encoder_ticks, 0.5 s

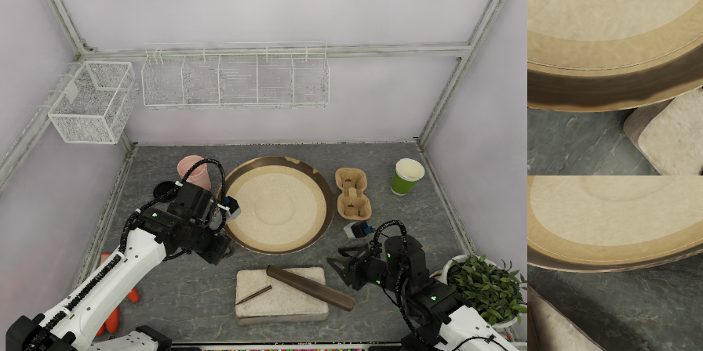R joints 28 38 20 -13 -18 6, 212 -135 151, 58 65 -49, 62 -74 -26, 45. L joints -25 69 58 -55 16 10, 229 146 174, 23 -41 -88, -64 -75 18, 43. Camera -115 37 877, 63 1 -78, -1 -100 -2
2363,2481,2278,1902,1848,2120,45,1761,2830,2712,1420,2227,2158,43

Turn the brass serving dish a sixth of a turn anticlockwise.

2291,2654,2387,1944,1883,2379,44,1983,2885,2698,1531,2423,2115,44
